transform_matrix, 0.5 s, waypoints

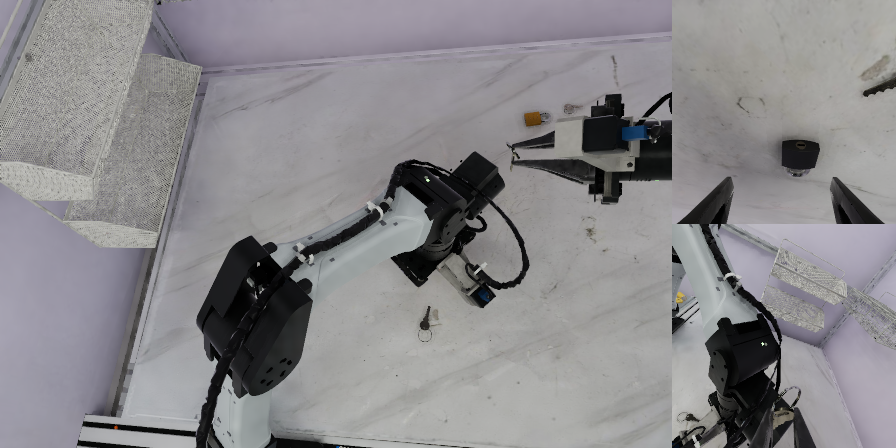R 318 -59 338, 11 98 -17, 91 -3 42, 14. L 321 54 50, 17 9 -98, -70 71 -6, 69. Camera 1 2 848, 41 23 -88, 10 -97 -21
right matrix: -0.406 0.907 0.109 0.318 0.200 -0.028 0.979 -0.059 0.892 0.419 -0.170 0.338; gripper: 0.014
left matrix: -0.695 -0.697 0.174 0.321 -0.693 0.715 0.093 0.054 -0.190 -0.056 -0.980 0.050; gripper: 0.069

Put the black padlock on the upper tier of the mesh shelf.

right matrix: -0.405 0.908 0.104 0.317 0.203 -0.022 0.979 -0.059 0.891 0.418 -0.176 0.338; gripper: 0.000
left matrix: -0.690 -0.696 0.197 0.327 -0.679 0.717 0.156 0.062 -0.250 -0.026 -0.968 0.053; gripper: 0.070
